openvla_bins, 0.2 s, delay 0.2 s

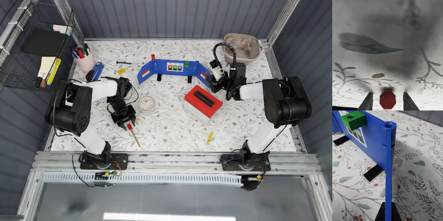R 209 -160 962, -54 -34 77, 77 -56 29, 4. L -173 74 901, 20 72 67, 87 -45 22, 35. Camera 840, -1 -47 -88

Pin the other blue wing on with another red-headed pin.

128 128 128 128 128 128 0 128 128 128 128 128 128 89
